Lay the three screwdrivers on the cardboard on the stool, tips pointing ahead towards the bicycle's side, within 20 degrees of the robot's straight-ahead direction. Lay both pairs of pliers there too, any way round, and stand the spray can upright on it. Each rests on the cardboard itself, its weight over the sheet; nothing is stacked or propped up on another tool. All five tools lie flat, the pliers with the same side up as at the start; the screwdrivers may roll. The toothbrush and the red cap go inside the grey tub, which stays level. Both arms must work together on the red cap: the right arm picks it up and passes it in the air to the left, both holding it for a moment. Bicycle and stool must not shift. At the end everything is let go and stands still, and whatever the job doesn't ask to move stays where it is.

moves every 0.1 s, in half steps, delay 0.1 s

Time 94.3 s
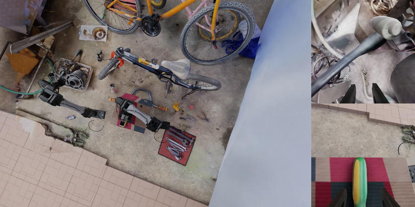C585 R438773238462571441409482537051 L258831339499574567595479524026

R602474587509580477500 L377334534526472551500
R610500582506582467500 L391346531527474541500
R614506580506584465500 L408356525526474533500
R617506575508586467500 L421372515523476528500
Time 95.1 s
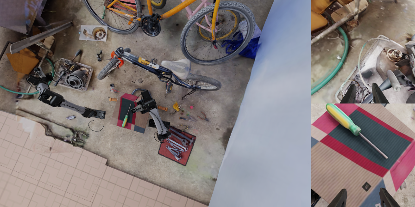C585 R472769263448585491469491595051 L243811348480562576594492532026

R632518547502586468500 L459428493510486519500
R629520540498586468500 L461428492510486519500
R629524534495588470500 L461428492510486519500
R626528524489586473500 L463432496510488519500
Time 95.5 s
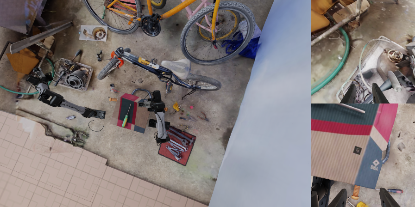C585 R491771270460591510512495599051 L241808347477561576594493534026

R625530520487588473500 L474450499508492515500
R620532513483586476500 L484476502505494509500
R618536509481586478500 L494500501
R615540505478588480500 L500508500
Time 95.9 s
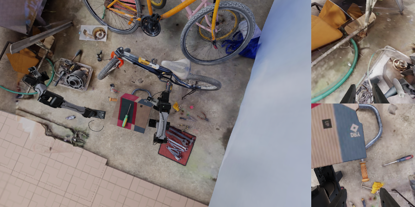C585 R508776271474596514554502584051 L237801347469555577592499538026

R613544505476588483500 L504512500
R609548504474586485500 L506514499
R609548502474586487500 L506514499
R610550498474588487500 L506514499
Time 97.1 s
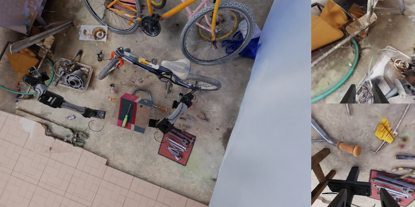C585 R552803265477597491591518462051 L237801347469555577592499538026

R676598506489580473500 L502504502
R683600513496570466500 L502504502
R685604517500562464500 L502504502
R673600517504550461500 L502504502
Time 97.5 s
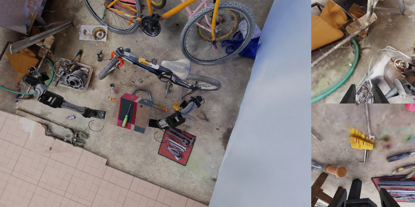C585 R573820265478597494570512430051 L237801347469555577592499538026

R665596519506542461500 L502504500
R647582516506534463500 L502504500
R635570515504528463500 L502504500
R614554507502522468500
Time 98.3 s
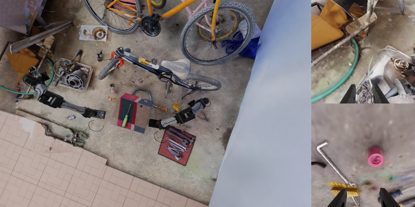C585 R595839270492600502553506416051 L237802346469556577592499538026

R547504491496506484500
R545504491496506484500
R545504491496504486500
R535504490497504488500
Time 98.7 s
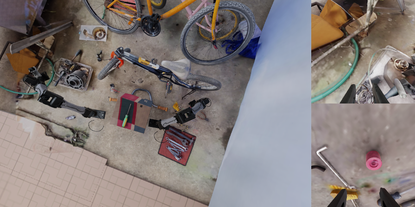C585 R598839270495600502552505415051 L237802346469556577592499538026

R523502491497502492500
R509502495
hold
hold
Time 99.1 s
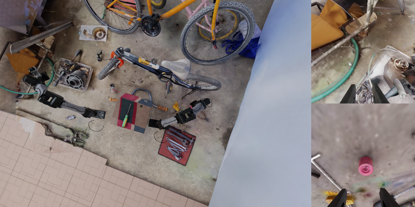C585 R602839268499600501552501414051 L237802346469556577592499538026

hold
hold
R500514498500500500509
R501530494500500500509
R499544492
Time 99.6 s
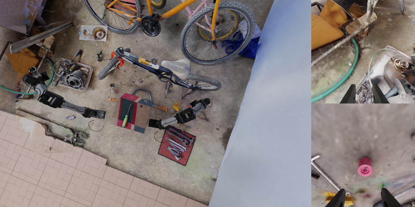C585 R602841269500600501551501414059 L237802346469556577592499538026

R497550490
R491554489
R489554491
R487548491
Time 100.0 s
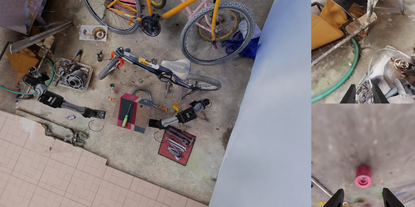C585 R603848268500600501551501414059 L237802346469556577592499538026

R489542493
R489534493
R489528493
R487524491
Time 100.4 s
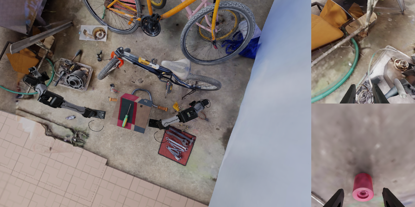C585 R604852268501600502551501414059 L237802346469556577592499538026

R485522490
R483518490
R481514490
R481512490
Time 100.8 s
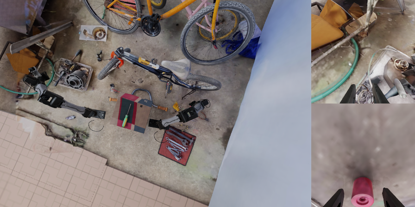C585 R604854268501600502550501414059 L237802346469556577592499538026

R481510490
R481510490
R485508492
R493504495
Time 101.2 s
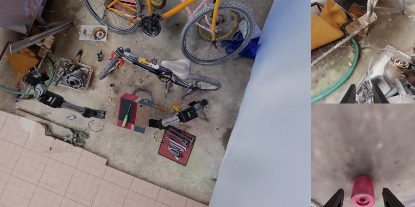C585 R602855267500600501550501414059 L237802346469556577592499538026

hold
hold
hold
hold
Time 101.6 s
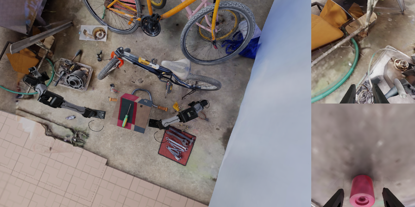C585 R602855267499600501551501414059 L237802346469556577592499538026

hold
R498500500500502500460 L500500500500502500533
R498500500500502500460 L500500500500502500533
R500500500500502500460 L500500500500500498517
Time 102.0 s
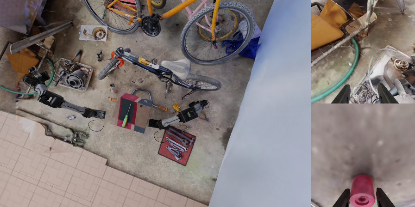C585 R601855267499600501551501414031 L237802346469556577592499538058

R502498502500502500470
R502498502500502500470
R502498502500502500470
R502482502 L536492502493500493500
R502466502 L575482502486498485500
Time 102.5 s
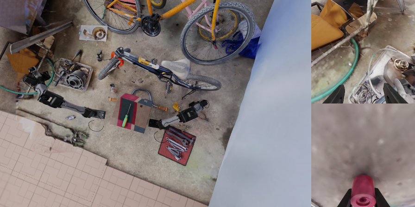C585 R601855267499600501551501414031 L237802346469556577592498538059

R500426504 L624472492475498479500
R498384504 L664448487469496477500
R465346512502506500490 L679430478470498481500
R434322522502512498490 L679434464470498483500
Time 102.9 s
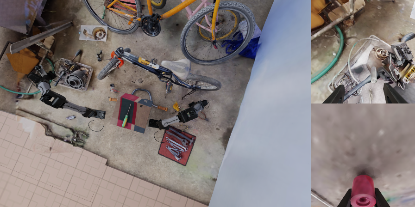C585 R599848266496600500551502414031 L261798348480568571594492534059

R388332523502520504490 L675456448470502481500
R343360522499522512490 L674474440468504482500
R320386514500526520490 L676478438472510483500
R320394508502528520490 L678474438476514485500
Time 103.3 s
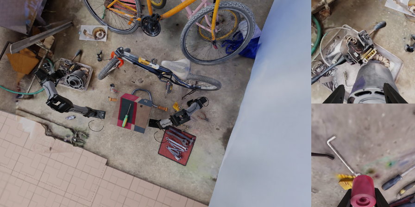C585 R583825270498600501544501410031 L290791344492577563596488527059

R322390514510526517490 L678466436484518486500
R325388518516524514490 L674462434490520487500
R326388526523516511490 L673460430494522485500
R326390528527510509490 L673458430500526480500
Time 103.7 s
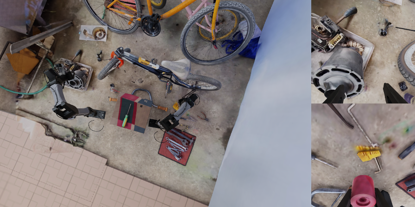C585 R559809274496600508538509408031 L318785338506579561598483512059

R327392536539500508490 L673458428503530475500
R332396541547492507490 L675458424507534471500
R334400549560486511490 L676460420510540465500
R339402555566480517490 L676458418512544460500
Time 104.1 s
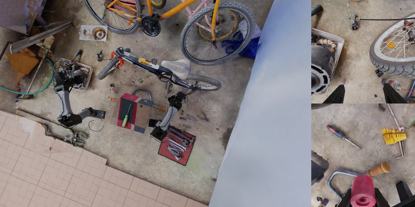C585 R533792281496595530545528415031 L346778329527574562596473490059

R340406558572478528490 L678458415513552456500
R343402570578474535490 L678456417517558454500
R343404568578472548490 L670458418521564451500
R340400564575468556490 L663452425527566453500
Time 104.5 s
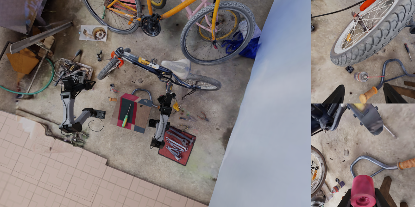C585 R509783288479581555551557436031 L374774316559561552580456460059

R337396553568462567490 L650446435533570454500
R332392543564456571490 L642442442539572455500
R330390527557448574490 L631442445547570456500
R328390511553442575490 L624444444554570458500
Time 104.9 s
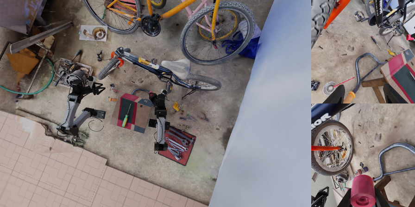C585 R486777293447557563539582459031 L397771305586541530549449430059

R328390495549434573490 L618444442562568459500
R331396481544428571490 L612442441568566458500
R345406467541430562490 L598448443568558458500
R360410456541432556490 L584450442567550456500
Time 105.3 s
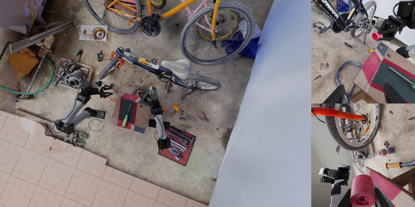C585 R461773293417530547521595476031 L415769295598521503511463408059

R385412449540440548490 L564450446564538459500
R405420446539446542490 L551450450558532459500
R430428450536456534490 L534452460548522464500
R446436452531464529490 L522460467541516469500
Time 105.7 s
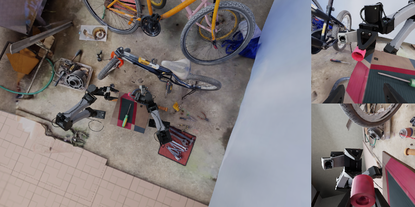C585 R445770288404512527509599487031 L425767288599507487488485402059

R467442461527474523490 L510466479530508479500
R482448468524482517490 L503472488521504486500
R491454473520486514490 L499480492513500490500
R493460475517488510490 L499486494511500493500
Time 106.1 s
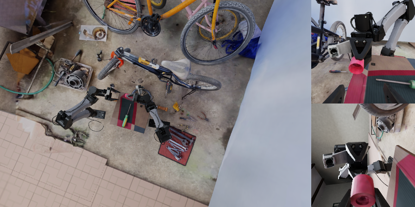C585 R442767286402505521504600493031 L427765286599502483483494402059

R493466475515490508490 L499488494509500493500
R493468477515490508490 L498488496509498493500
R494470479513492509490 L498492496507498495500
R496474484513494507490 L498494498
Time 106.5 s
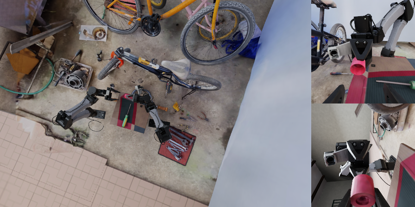C585 R441765284402503518502600495031 L427764285598500483483497402059

R499480490509496505490 L498494498
R501486494506498503490 L498494500
R502494498 L500496502
hold
